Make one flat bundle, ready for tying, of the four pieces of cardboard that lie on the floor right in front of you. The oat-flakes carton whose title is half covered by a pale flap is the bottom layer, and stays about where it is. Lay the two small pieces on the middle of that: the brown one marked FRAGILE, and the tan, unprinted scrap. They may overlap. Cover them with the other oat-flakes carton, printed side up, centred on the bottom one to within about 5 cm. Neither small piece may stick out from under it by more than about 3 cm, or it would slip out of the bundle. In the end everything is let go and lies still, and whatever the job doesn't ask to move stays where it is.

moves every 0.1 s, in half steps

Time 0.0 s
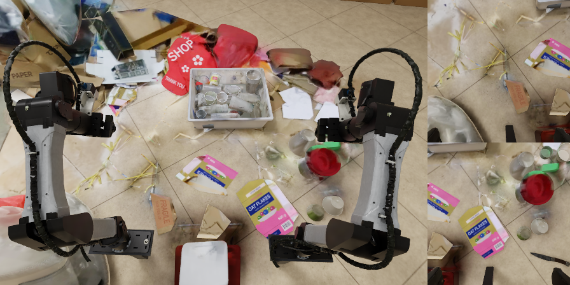C558 R592651351504588547600499494093 L413651355501588547600502494093

R490522493497504503489 L506528492497500501500
R482546486494506508489 L512556483494500499500
R476564479491510511494 L515578476493500501500
R478542486497508507500 L512552488
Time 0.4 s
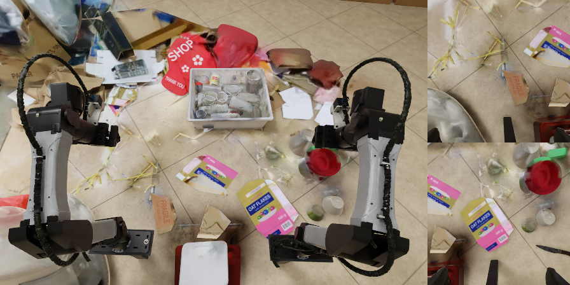C558 R590660348502591540600502491083 L415662350502591540600500493093

R477536492501508509490 L511548494504498502500
R477540492501510509490 L512552497504498502500
R473556486497512512494 L516570489500498500500
R476542490498510510500 L511552494
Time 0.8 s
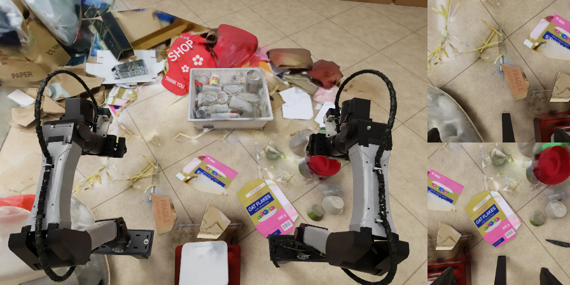C558 R587667346500593537599505488073 L417671347502593537600500493093

R475540492501510509489 L511550496504496502500
R475542492500512511490 L512554497504498502500
R470556485497512512494 L517570490502498501500
R476540490498510510500 L511554494
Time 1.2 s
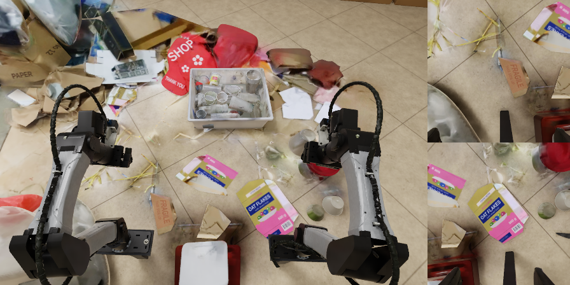C558 R583677343497594533598509482062 L420684343502594533600500493093

R475542492500510511489 L512552497502496501500
R473544493499512513490 L512556498504496502500
R469558487496512514495 L515572491500498500500
R473542491497510512500 L510556491
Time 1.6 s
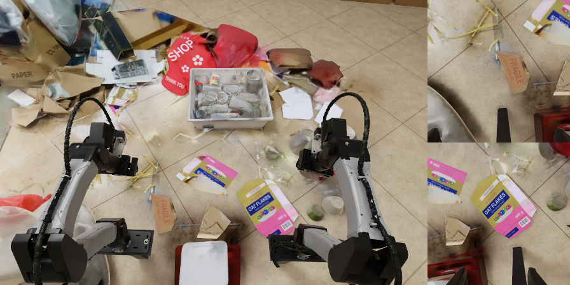C558 R580685340495595530597512478053 L422693341502595530600500493093

R473542493499510513489 L511552496502496501500
R471544492499510513489 L514556497504496502500
R466558488496510514494 L517574490499498502500
R472542490497510512500 L512558492
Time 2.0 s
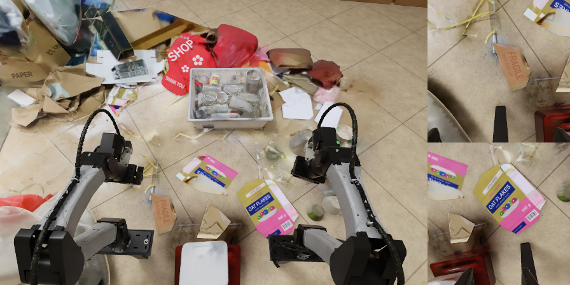C558 R576695337491596525595516472042 L424706337502597526600500492093

R473542493499510513489 L511556496502496501500
R471544492498512514489 L512560497503496499500
R467558486496512515494 L516578489498496499500
R472544490496510514500 L512560492
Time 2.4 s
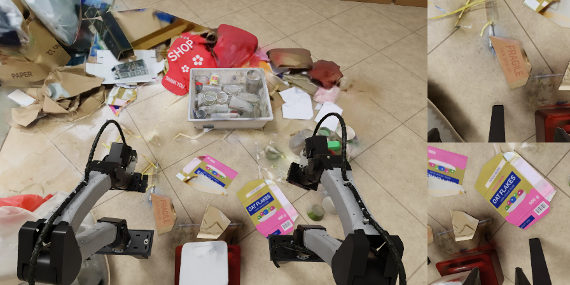C558 R572704334488597522592519467031 L427717333502597522600500493093

R472544494499510513490 L512560497500496500500
R470548494499510513490 L514562497502496501500
R466560488494510515494 L518580488497496501500
R472546490494508513500 L512562492
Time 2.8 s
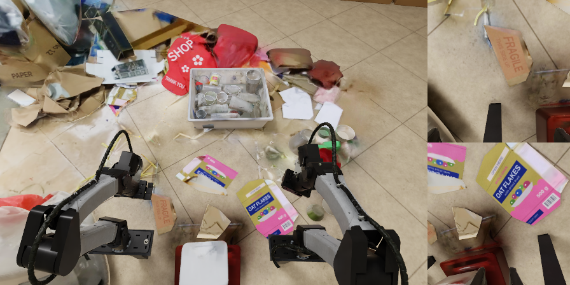C558 R569712332484597520590522463022 L429726330501598519600500492093

R472546494496510514489 L512560497502496501500
R470550494496510514489 L514562502504496500500
R465562485494512515494 L519578491500496500500
R472548490494510513500 L514562493
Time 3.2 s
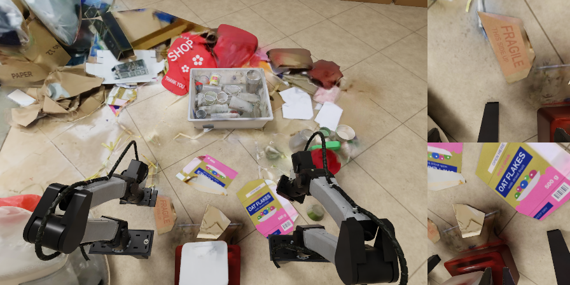C558 R565721329480597517587525458011 L431738326500599514600501492093

R470546494496510514500 L515558500503496499500
R469550495496510514500 L517562505505496498500
R464562487494510515500 L519578495501496498500
R472548490494510513500 L515560496
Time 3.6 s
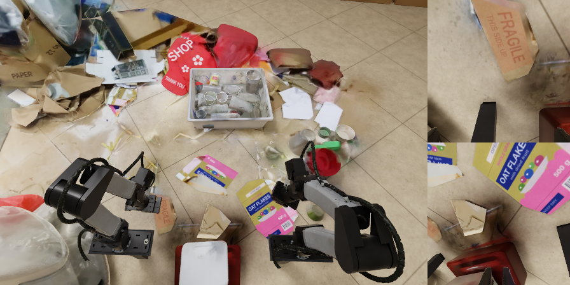C558 R561731326476596512584527453011 L433751322499600507600501492093

R471544496496510514500 L518558503506496496500
R470548500498512514500 L523562508508496497500
R465562489496512515500 L524578495502496496500
R471548492496510514500 L518560495
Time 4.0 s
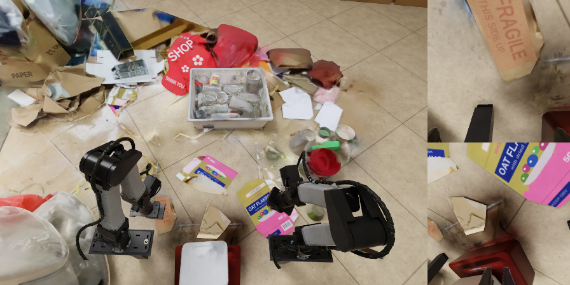C558 R558740322472596509580528447011 L434762318498600503600502492093

R470544500498510514500 L522558505507494494500
R465546505500510515500 L529562508507496494500
R464556493497510516500 L528574497500496496500
R470544494498510514500 L522560494500496496500
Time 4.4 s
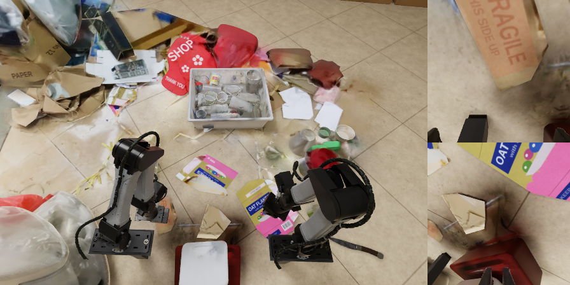C558 R555749319468595505576529442011 L437773318498600503600502492093

R472534505503510514500 L520550498502494494500
R472528514505508513500 L518542495501496494500
R474528504502506512500 L516542489
R477524499501506509500 L512536488497496497500
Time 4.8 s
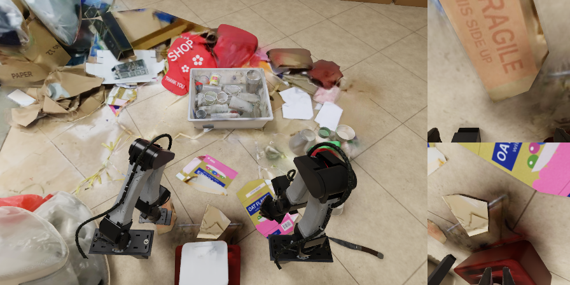C558 R552755319464593506573532439011 L439780317499600504600501493093

R480518500501506509500 L510530487
R483516499499504508500 L507524488494498498500
R486514496498504506500 L504520485494498499500
R487514494498502506500 L502518481494498499500
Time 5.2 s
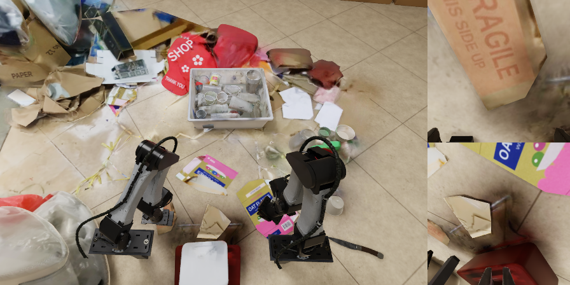C558 R550758320462592507571534438011 L441784318500600504600500494093

R488512493498502506500 L501520478493498501500
R491514492496502505500 L499520478491498501500
R491510492496502505500 L498516480493498501500
R493506491 L497510481494498499500
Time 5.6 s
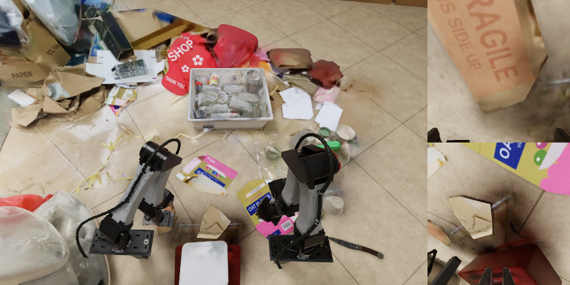C558 R549760320461592508569535437011 L442787317500600503600500494093

R492502492 L495506481493498501500
R495502491 L495504482493500501500
R497502488 L495502482493500501500
R497502486 L493502482493500501500
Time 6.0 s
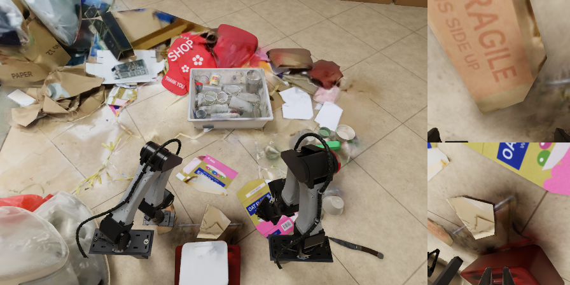C558 R549760320460591508569536437011 L442787317501600503600499494093

R497502488 L493502482495500502500
R498502488 L494502484
R501502492 L494500489
R502502494 L496498494
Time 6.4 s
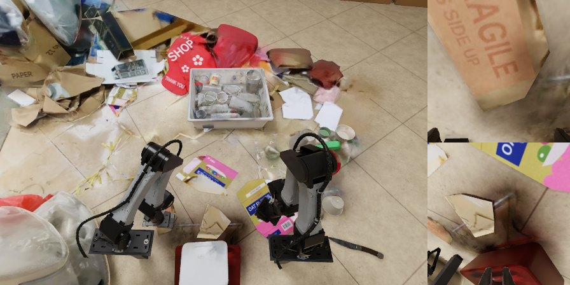C558 R548760319460591507569535437011 L442787316501600502600500494093

R502502496 L496498494
R502502496 L495498496
L497498497
hold
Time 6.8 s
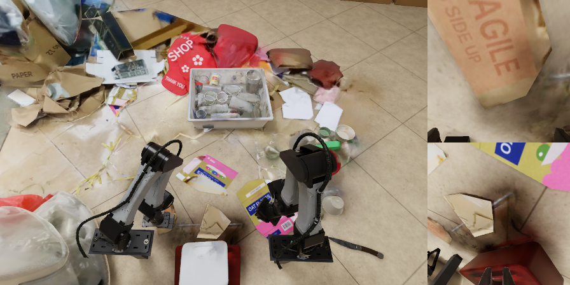C558 R548760319460591507569535436011 L441787315500600501600500494093

hold
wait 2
L504528495
L506552492500498500500
L510566491
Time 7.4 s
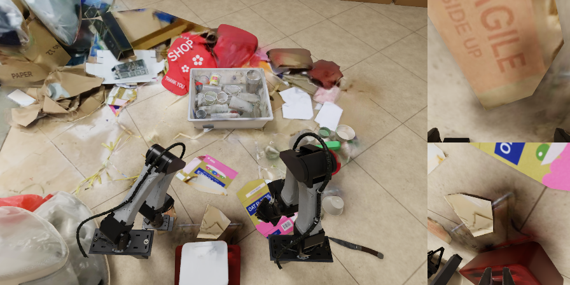C558 R548760319460591506569535436011 L440790313499600499600501494093

L517554505503496497500
L523544518507496494500
L522536525508496492500
L515534520507498494500
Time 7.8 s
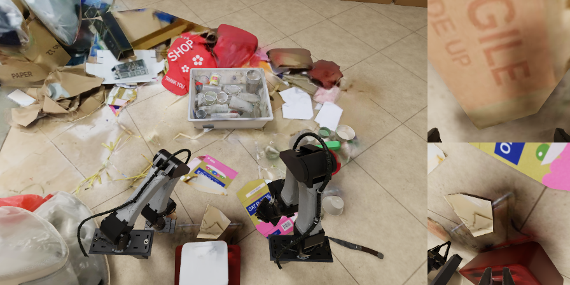C558 R548760319460591506569535436011 L441799311499600499600501495093

L512528514504500495500
L512526514
L511522516
L511522516
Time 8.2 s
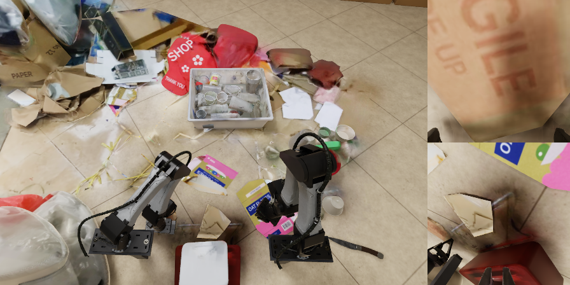C558 R548760319460591506569535436011 L441802311499600499600501495093

L510522513
L510520513
L510514513
L511510516
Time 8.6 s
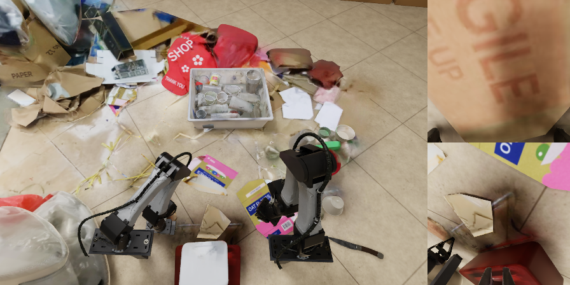C558 R548760319460591506569535436011 L441804311499600499600501495093

L511510516
L511510516
L512510514
L512510514
L510510513
L509510515
L509510515
L511510516
L512510514
L512510514
L511510516
L511504516
L510498517
L510498517
L512498518
L512498518
L512498518505500498500
L514498519506500496500
L514500519506500496500
L514500519506500496500
L511498516
L510500513
L509500510
L504502506
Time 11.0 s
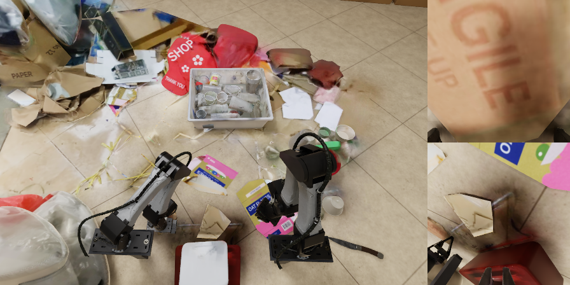C558 R548760319460591506569535436011 L442804313500600501600500495093

hold
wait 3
L500502500
L501506498
L499506497497500501491
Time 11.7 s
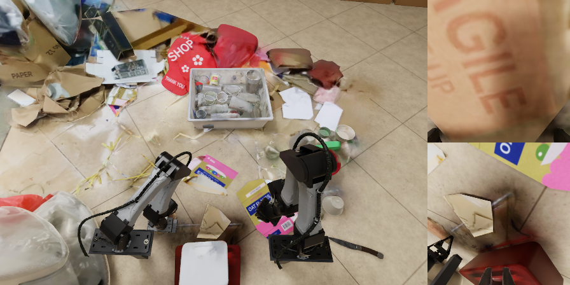C558 R548760319460591506569535436011 L443804314501600501600499495092

L497504497497500501491
L494504493497500501482
L496504494497500501482
L496502494497500501487
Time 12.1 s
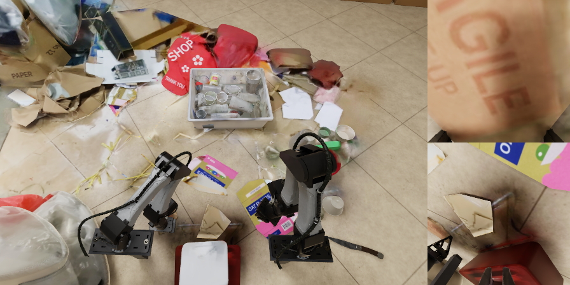C558 R548760319460591506569535436011 L443804314501600501600499495077

L496504494497500501490
L496502494499500502491
L495502496499500502491
L495496496
L496490494
L496472494
L498456495
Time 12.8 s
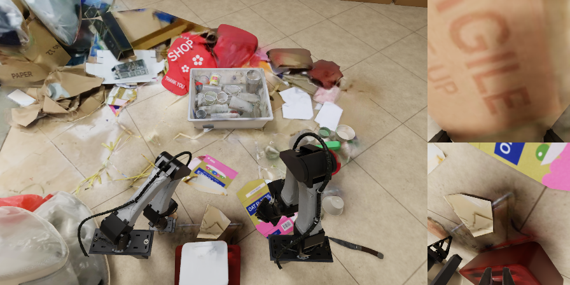C558 R548760319460591506569535436011 L443803314501600502600499495077

L523436518
L547428542
L562444557
L560462552
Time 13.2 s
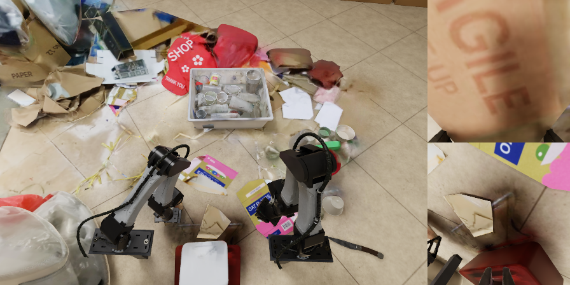C558 R548760319460591506569535436011 L453793325505600506600496495077

L546482535490498509490
L535488520486498512490
L536488522486498512490
L544486530490498509490
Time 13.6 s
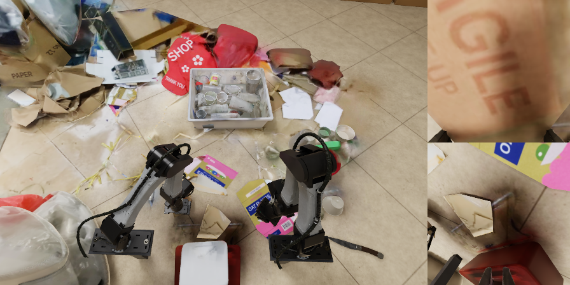C558 R548760319460591506569535436011 L462792333503600504600497495077

L548486536491498507490
L552486542493500506490
L552486542493500506490
L551488539493500506490
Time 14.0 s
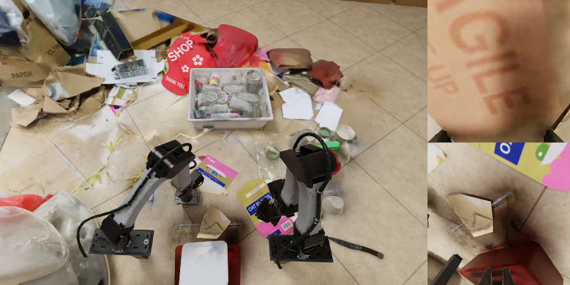C558 R548760319460591506569535436011 L473791343503600504600497494077

L551492537492500508490
L547498533492498508490
L542508529490498509490
L534518521488498512490
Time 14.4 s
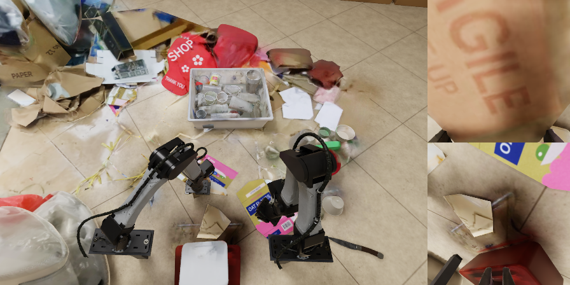C558 R548760319460591506569535436011 L484788354506600506600495494077

L529520515486500512490
L515518500488500512490
L509518495489500510490
L505522493489500510490
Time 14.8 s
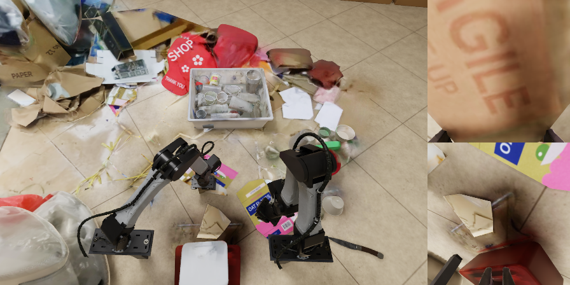C558 R548760319460591506569535436011 L491790361504600504600497494077

L510524498492498509490
L510520498492498508490
L507518494493500506490
L503516493495500507490
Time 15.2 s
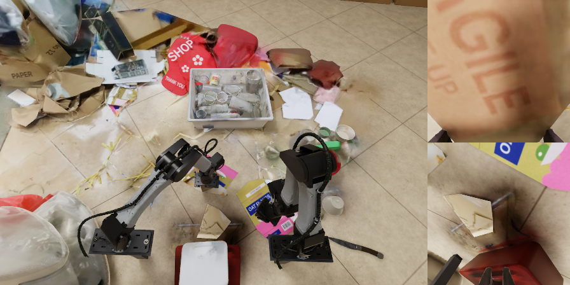C558 R548760319460591506569535436011 L494791364503600503600497494077

L501518492495500507490
L501518492495500507490
L503518493495500507490
L503516493496500505490
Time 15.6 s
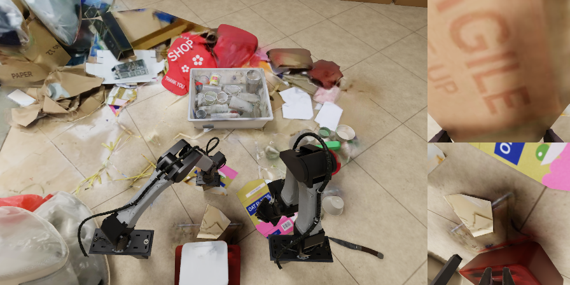C558 R548760319460591506569535436011 L496792365502600502600498494077

L500516489496500505490
L495514487496500505490
L494514484496498505490
L494514484496500505490
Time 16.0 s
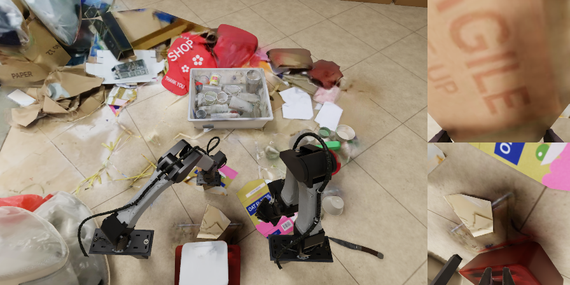C558 R548760319460591506569535436011 L496792366502600502600498494077

L494514484496500505490
L496514485
L495512487
L495508491
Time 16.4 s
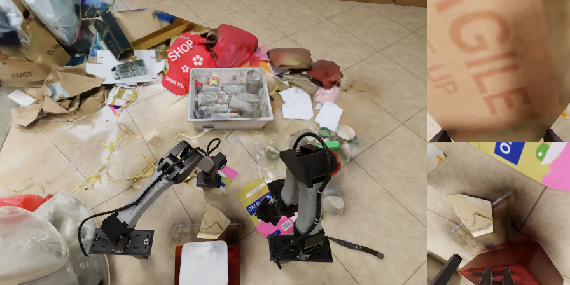C558 R548760319460591506569535436011 L496793364501600500600499494077

hold
hold
hold
L500512504500502500490
L498524506500504500490
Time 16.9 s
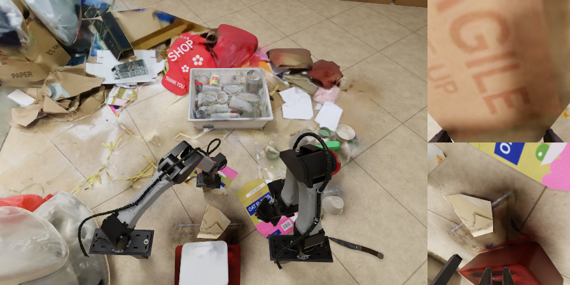C558 R548760319460591506569535436011 L496794364500600500600500494077

L496532505500506500490
L493528501500506500490
L497524503500506500490
L501518507503506499490
